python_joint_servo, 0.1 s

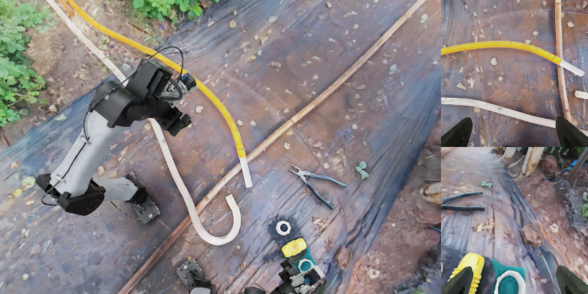R joints -39 77 21 31 -30 -25, 320 -352 118, 92 -12 -37, -5 -98 19, 90. L joints 14 78 99 -84 6 11, 277 246 310, 47 1 -88, 3 -100 0, 91. Camera 179 -75 1002, 18 22 -96, 79 -62 0
right.servo_j([-0.689, 1.341, 0.363, 0.539, -0.519, -0.437])
right.gripper.move(0.090)
left.servo_j([0.240, 1.360, 1.728, -1.466, 0.099, 0.187])
left.gripper.move(0.091)

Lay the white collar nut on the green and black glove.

right.servo_j([-0.714, 1.180, 0.558, 0.107, -0.524, -0.474])
right.gripper.move(0.092)
left.gripper.move(0.092)
